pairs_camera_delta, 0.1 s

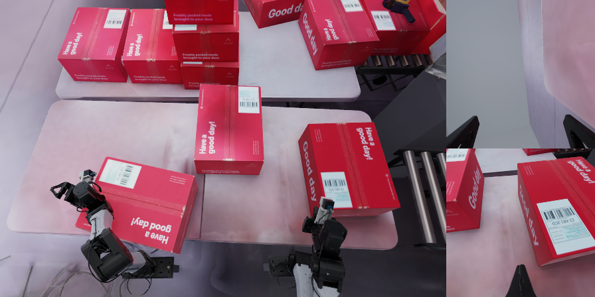R 337 223 959, 15 -51 85, 98 17 -6, 0. L -653 183 1071, -94 -12 31, 21 50 84, 94. Camera 1248, 1 -42 -91

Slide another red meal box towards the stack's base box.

R: position x=+0 y=+0 z=+0 | L: position x=+18 y=+6 z=-4 rotation rx=-0.9 ry=+0.4 rz=+0.4 grip=+1
